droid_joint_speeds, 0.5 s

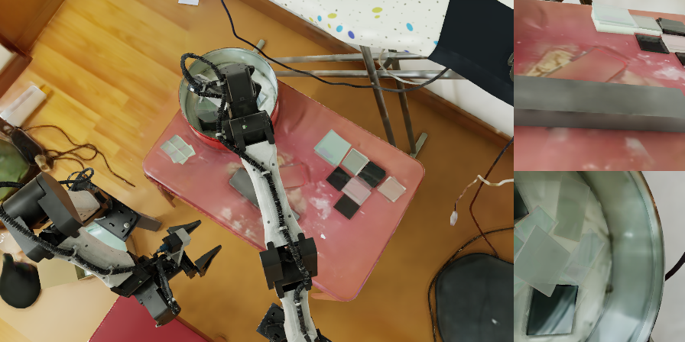R joints 48 131 128 -44 2 -56, 411 137 189, 48 48 -73, 81 6 58, 45. L joints -106 97 37 -12 -80 -85, 90 17 98, 93 -32 -17, -28 -93 22, 78. Camera 112 -111 1038, 18 12 -98, 54 -84 0

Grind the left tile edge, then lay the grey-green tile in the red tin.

[0.00, -0.01, -0.03, 0.02, 0.00, 0.00, 0.52, 0.00, 0.00, 0.00, 0.00, 0.00, 0.00, 0.17]
